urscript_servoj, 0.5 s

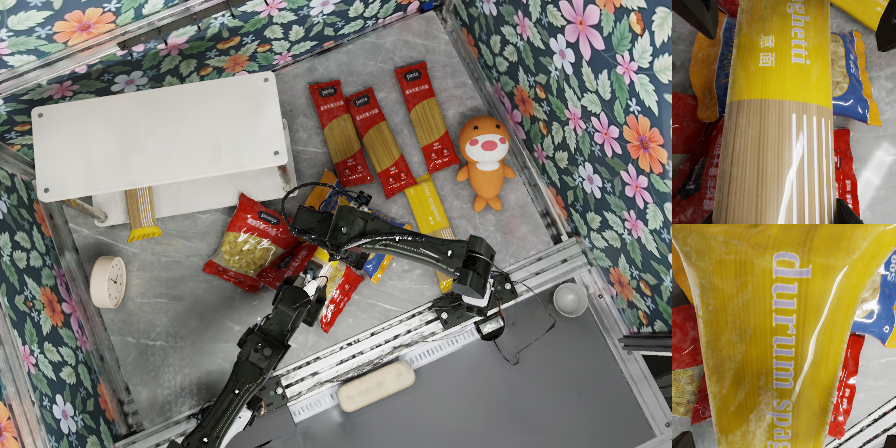R joints 49 105 102 -83 1 102, 238 -43 189, 5 4 -100, -80 -60 -6, 94. L joints -55 62 43 -26 0 -3, 185 44 167, 40 -57 -72, -80 -60 3, 54. Camera 51 44 1524, 17 -7 -98, -41 -91 0
servoj([0.8550, 1.8316, 1.7729, -1.4426, 0.0125, 1.7786]) # right
rq_move(2) # right
servoj([-0.9541, 1.0897, 0.7440, -0.4481, 0.0013, -0.0489]) # left
rq_move(108) # left

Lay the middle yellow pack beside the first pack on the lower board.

servoj([0.9753, 1.8001, 1.7197, -1.4913, 0.1605, 1.4813]) # right
rq_move(24) # right
servoj([-0.6222, 0.8198, 0.5991, -0.4237, -0.0395, -0.0098]) # left
rq_move(153) # left
